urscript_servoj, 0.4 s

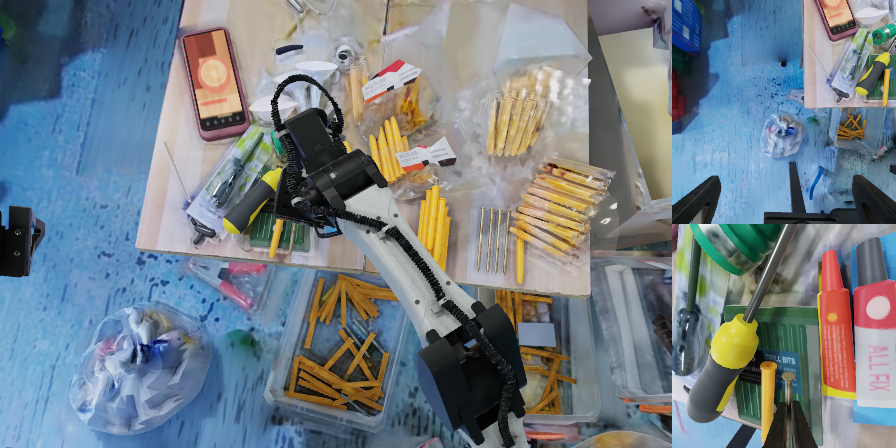R joints 39 145 132 -58 -9 41, 425 65 43, 15 33 -93, 1 -94 -33, 4. L joints 13 78 98 -85 5 11, 274 357 296, 45 1 -89, 2 -100 0, 94. Camera 106 -33 975, 31 4 -95, 13 -99 0
servoj([0.6798, 2.5256, 2.3002, -1.0137, -0.1559, 0.7173]) # right
rq_move(244) # right
servoj([0.2288, 1.3593, 1.7141, -1.4749, 0.0923, 0.1837]) # left
rq_move(0) # left

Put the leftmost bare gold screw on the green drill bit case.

servoj([0.6830, 2.5490, 2.3132, -1.0216, -0.1632, 0.7145]) # right
rq_move(255) # right
